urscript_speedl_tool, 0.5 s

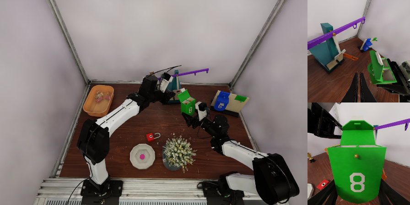R 205 696 493, -61 11 78, 79 2 61, 70. L 113 626 552, 79 39 46, 59 -29 -75, 4. Camera 894, 2 79 62, 100 -2 0

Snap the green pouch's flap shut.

speedl(in_tool([0.000, 0.001, -0.001, 0.00, 0.00, 0.00]), a=5) # right
rq_move(92) # right
speedl(in_tool([-0.001, 0.095, -0.005, 0.00, 0.00, 0.01]), a=5) # left
rq_move(246) # left
